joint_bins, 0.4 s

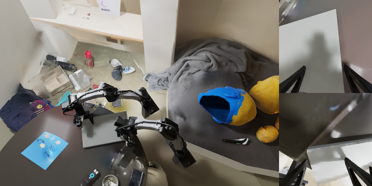R joints 131 110 82 -50 -1 -118, -270 77 24, -17 15 -97, -92 33 21, 91. L joints 162 149 142 -92 -37 -83, -472 280 25, -7 -62 -78, -89 40 -23, 92. Camera -489 -466 1821, 23 38 -90, 85 -53 0

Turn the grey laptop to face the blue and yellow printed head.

135 129 133 129 118 135 254 128 127 123 116 143 131 255
